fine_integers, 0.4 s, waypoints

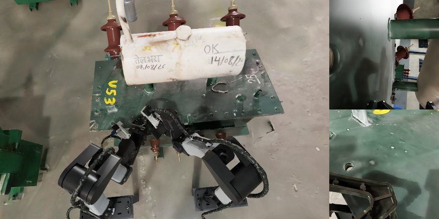R 335 40 14, 50 68 -53, 77 -64 -9, 16. L 335 55 20, 90 -38 -23, 21 -9 97, 77. Camera 58 -22 803, 38 -2 -92, -10 -100 -1
33487,3968,1435,-21941,-9651,-11475,1597,33466,5461,2043,15706,10383,8294,7680

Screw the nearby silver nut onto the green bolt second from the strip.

33487,3968,1435,-21974,-9630,-11486,4564,33466,5461,2043,15542,10441,8308,7636
